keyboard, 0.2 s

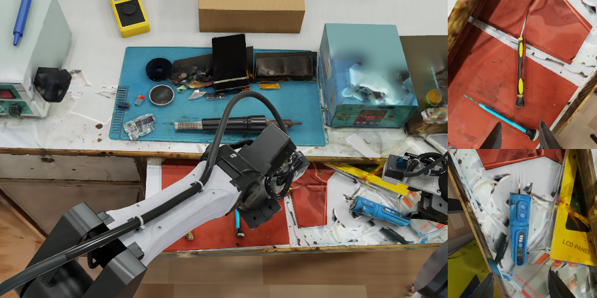R 359 737 263, -29 95 9, 31 0 95, 49. L 74 763 267, 25 96 16, 54 0 -84, 34. Camera 837, 1 89 45, 100 -1 0

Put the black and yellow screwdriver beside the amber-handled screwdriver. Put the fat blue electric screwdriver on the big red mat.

R> a1 L> r1 w1
